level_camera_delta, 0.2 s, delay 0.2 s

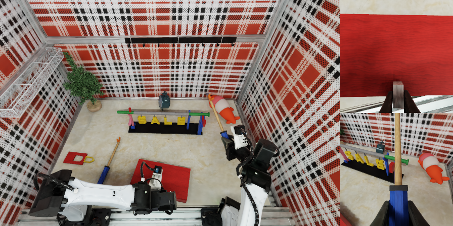R 252 632 389, -32 34 88, 94 -1 35, 24. L -56 792 215, 12 87 47, 98 -2 -21, 14. Camera 882, 0 76 65, 100 0 0

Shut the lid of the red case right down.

R500500500500500500476 L501517496499499503496
